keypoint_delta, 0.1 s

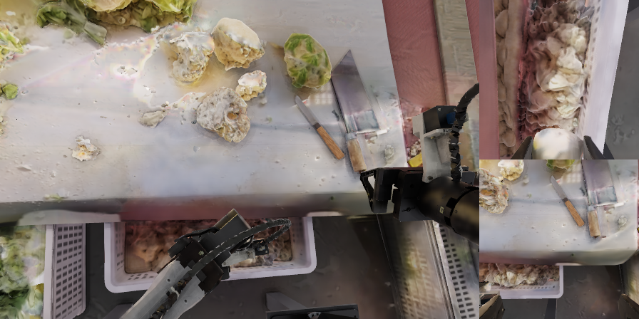R 309 457 94, -3 89 45, 100 1 6, 93. L 64 759 -24, 25 97 4, 15 0 -99, 40. Camera 771, 14 96 24, 99 -15 0

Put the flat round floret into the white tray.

R500500500 L495549498497500499499502490
